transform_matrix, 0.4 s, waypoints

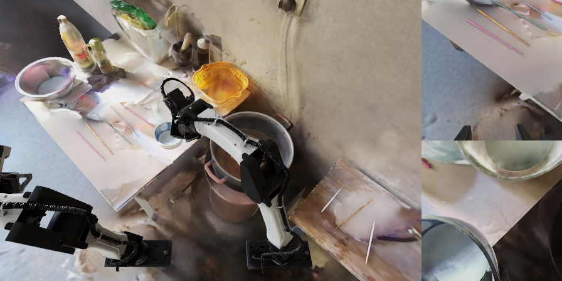R 388 97 136, 34 21 -92, -1 -97 -22, 6. L 165 522 252, 70 -5 -71, -8 -100 -1, 34. Camera -90 10 877, 52 -1 -86, 0 -100 2
right matrix: 0.940 -0.011 0.341 0.388 -0.086 -0.975 0.207 0.097 0.330 -0.224 -0.917 0.136; gripper: 0.006
left matrix: 0.711 -0.082 0.698 0.165 -0.067 -0.997 -0.048 0.522 0.700 -0.012 -0.714 0.252; gripper: 0.034

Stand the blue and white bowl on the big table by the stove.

right matrix: 0.914 0.001 0.406 0.402 -0.105 -0.965 0.240 0.143 0.392 -0.262 -0.882 0.122; gripper: 0.000
left matrix: 0.711 -0.081 0.698 0.165 -0.066 -0.997 -0.049 0.522 0.700 -0.011 -0.714 0.252
